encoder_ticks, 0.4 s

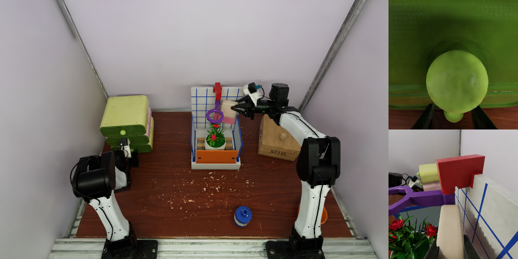R joints 4 122 103 -4 -69 -22, 521 -107 266, 24 96 -17, 97 -25 -3, 22. L joints 14 111 31 56 8 4, 423 387 43, 90 8 -42, 9 -100 0, 45. Camera -117 54 883, 63 2 -78, 1 -100 -1
2094,3439,3217,2003,1263,1796,22,2210,3305,2395,2685,2143,2088,45

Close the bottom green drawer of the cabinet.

2097,3419,3169,2066,1279,1792,21,2210,3305,2395,2685,2143,2088,45
